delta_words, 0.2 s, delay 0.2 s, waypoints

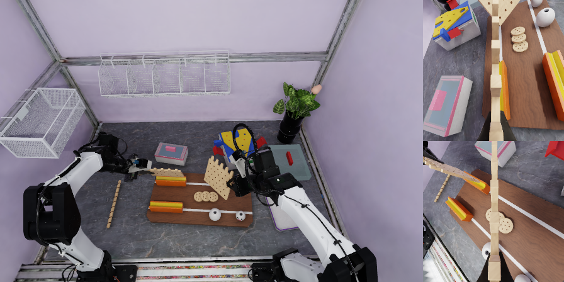R 61 708 382, -64 69 34, 74 43 53, 6. L -245 741 455, 79 59 15, -5 32 -95, 6. Camera 881, -1 77 64, 100 1 0

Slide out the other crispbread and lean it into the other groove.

R left 16 up 20 near 12 tipaway 7 ccw 15 close 6 L right 0 tipaway 0 close 6
